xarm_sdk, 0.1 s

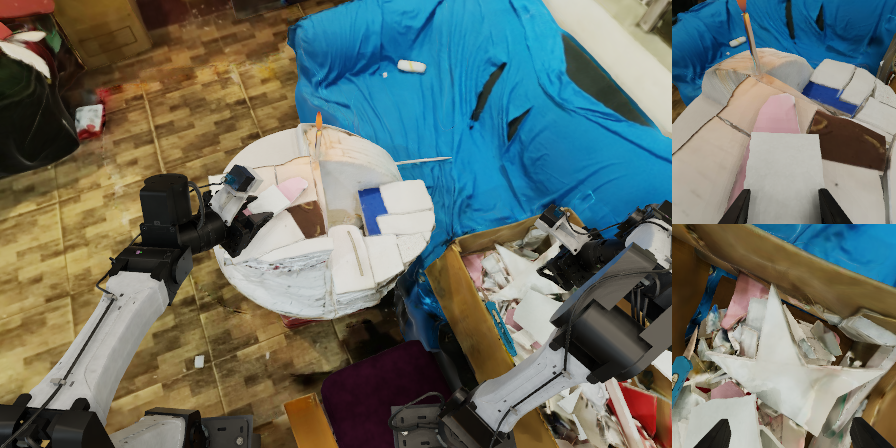R 292 -478 232, 32 23 -92, 62 -79 2, 73. L 363 90 379, 58 -63 -51, -76 -65 -7, 41. Camera -10 -32 1044, 45 -1 -89, -5 -100 -1
right.set_servo_cartesian([291.7, -478.0, 231.7, 179.0, -23.0, 38.5])
right.set_gripper_position(658)
left.set_servo_cartesian([362.8, 90.4, 378.9, -172.1, -58.8, -56.4])
left.set_gripper_position(368)

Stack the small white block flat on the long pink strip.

right.set_servo_cartesian([290.3, -473.7, 223.7, 180.4, -23.9, 37.9])
right.set_gripper_position(657)
left.set_servo_cartesian([361.9, 90.8, 380.8, -171.8, -59.1, -56.6])
left.set_gripper_position(0)
